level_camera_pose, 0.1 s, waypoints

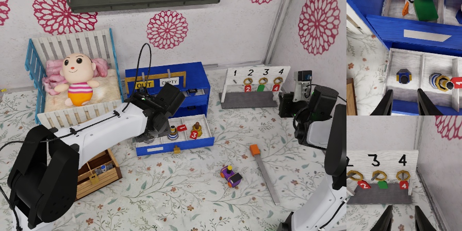R 369 617 624, -5 31 95, 100 0 5, 33. L -76 653 511, -17 82 54, 95 -1 31, 37. Camera 745, 0 76 66, 100 0 0
R592654406495531595600500505033 L481663378483582554595499531037

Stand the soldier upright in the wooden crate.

R592654406495531595600499505034 L481666379485582555595498530037
